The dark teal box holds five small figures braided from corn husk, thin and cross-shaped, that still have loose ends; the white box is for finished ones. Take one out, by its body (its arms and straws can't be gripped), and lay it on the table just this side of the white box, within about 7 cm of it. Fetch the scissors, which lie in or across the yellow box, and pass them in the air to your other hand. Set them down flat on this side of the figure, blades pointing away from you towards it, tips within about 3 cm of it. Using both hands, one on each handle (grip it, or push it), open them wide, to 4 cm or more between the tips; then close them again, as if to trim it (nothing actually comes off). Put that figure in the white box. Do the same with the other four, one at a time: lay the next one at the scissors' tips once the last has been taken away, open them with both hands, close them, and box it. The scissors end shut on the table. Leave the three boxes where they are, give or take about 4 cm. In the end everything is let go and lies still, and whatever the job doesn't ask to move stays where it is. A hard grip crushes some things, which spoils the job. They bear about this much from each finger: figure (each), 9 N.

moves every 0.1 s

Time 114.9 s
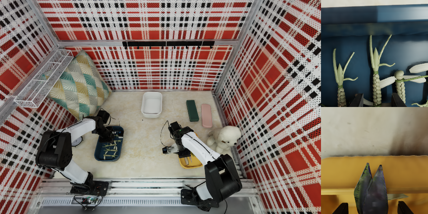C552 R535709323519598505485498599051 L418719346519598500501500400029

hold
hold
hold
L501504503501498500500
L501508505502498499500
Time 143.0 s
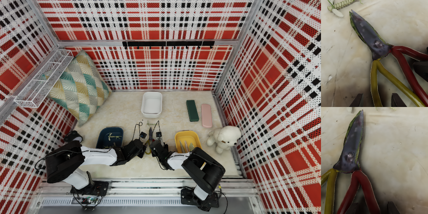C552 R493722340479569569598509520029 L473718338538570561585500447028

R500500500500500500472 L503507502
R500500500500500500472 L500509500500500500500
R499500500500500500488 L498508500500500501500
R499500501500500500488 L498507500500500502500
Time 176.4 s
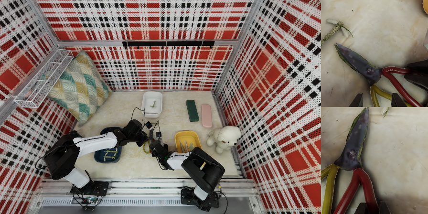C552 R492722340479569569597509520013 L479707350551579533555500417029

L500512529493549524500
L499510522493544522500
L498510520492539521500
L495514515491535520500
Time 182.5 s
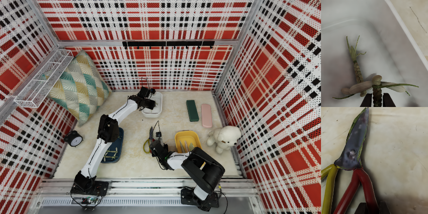C552 R492722340479569569597509520013 L487713417543578545585482450011

L507518505502496499500
L503512504502497500500
L502509504502497501500
L501507504502497500500
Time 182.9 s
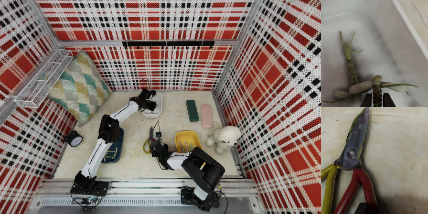C552 R492722340479569569597509520013 L488716416543578545585482451011

L501507504502497500500
L502507504502497500500
L501506505503497500500
L501506505503497500500
L501505504502498501500
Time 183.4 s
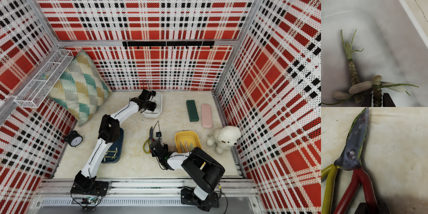C552 R492722340479569569597509520013 L488718417542578546586482452011

L502501503
L502499503
L501498502
L500498502
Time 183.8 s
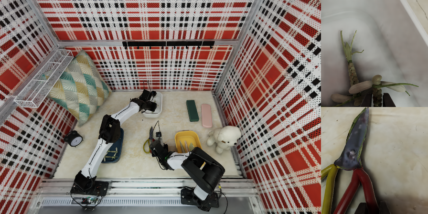C552 R492722340479569569597509520013 L488718417541578547586483452011

L500498501
L500498501
hold
hold
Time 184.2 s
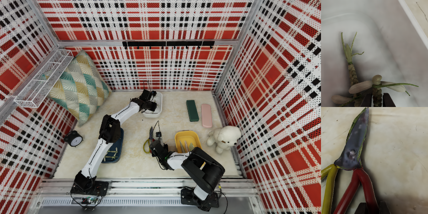C552 R492722340479569569597509520013 L489718418541578548586483452011

hold
hold
hold
L499500499500500500511
L499501499499500500511
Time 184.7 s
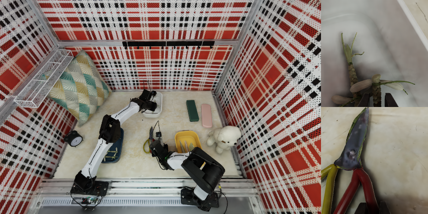C552 R492722340479569569597509520013 L489718418541577548586483452018

L496476496499501500506
L493450493500502500500
L486428480503511502500
L481410467506520504500
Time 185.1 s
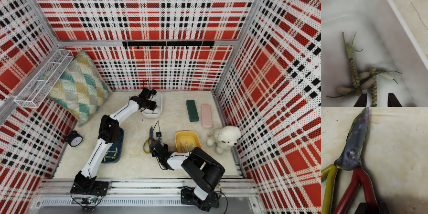C552 R492722340479569569597509520013 L487711414541580544585485449021

L475410458511525503500
L469420460515525502500
L460454452511525504508
L457479448509526507508
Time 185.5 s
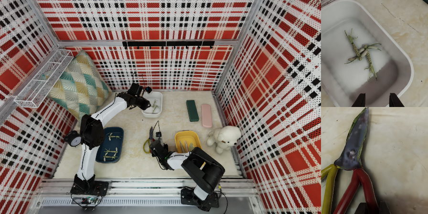C552 R492722340479569569597509520013 L476692400547579540572493431026

L453496437503527509505
L450500428501528510500
L450494426501528509500
L450492424501528509500
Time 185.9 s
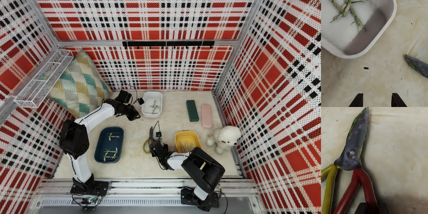C552 R492722340479569569597509520013 L460695379545585527554498416029

L451491425501528508500
L450494423500528508500
L449497421498529508500
L449499419498529509500
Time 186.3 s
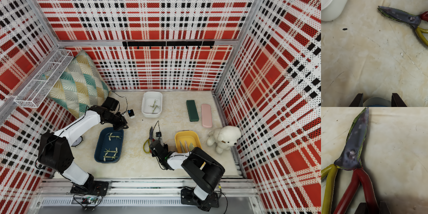C552 R492722340479569569597509520013 L443694358541590517533503406029

L451499419498530508500
L451500417497530508500
L453508426498530508500
L454518434499530509500
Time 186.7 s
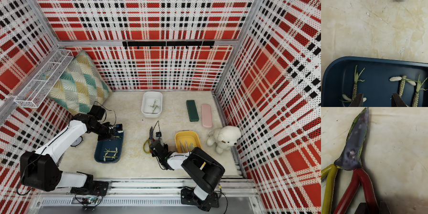C552 R492722340479569569597509520013 L427695339536593509508506401029

L464537456500524508500
L472550476501519507500
L487545483498510504500
L497534484495503501500
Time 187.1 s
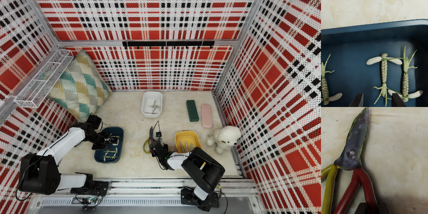C552 R492722340479569569597509520013 L419708330530595501493503400029

L502517488496501499500
L502508490
L501504491
L501503490497500499500
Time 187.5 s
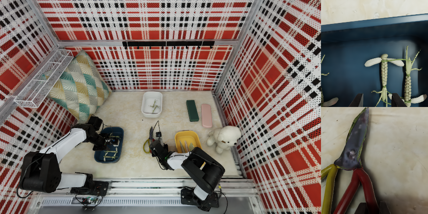C552 R492722340479569569597509520013 L419710331530595501492503400029

L501503489497500499500
L501503488496500499500
L501503489497500499500
L501500493
